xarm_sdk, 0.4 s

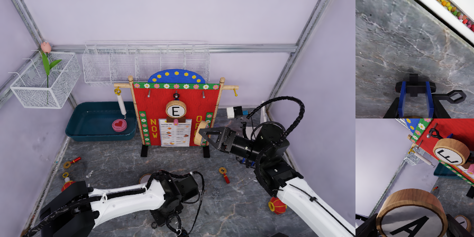R 295 -84 350, 45 89 0, 49 -25 -84, 77. L 138 41 54, 1 4 -100, -53 84 3, 38. Camera -57 18 817, 66 -4 -75, -3 -100 2
right.set_servo_cartesian([294.5, -84.1, 349.7, -90.2, -33.3, -26.5])
right.set_gripper_position(732)
left.set_servo_cartesian([138.2, 40.6, 53.6, 178.2, 1.5, -147.7])
left.set_gripper_position(358)

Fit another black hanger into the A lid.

right.set_servo_cartesian([294.4, -84.1, 349.8, -90.1, -33.4, -26.5])
right.set_gripper_position(605)
left.set_servo_cartesian([139.0, 38.4, 71.5, 179.8, 1.2, -147.7])
left.set_gripper_position(228)
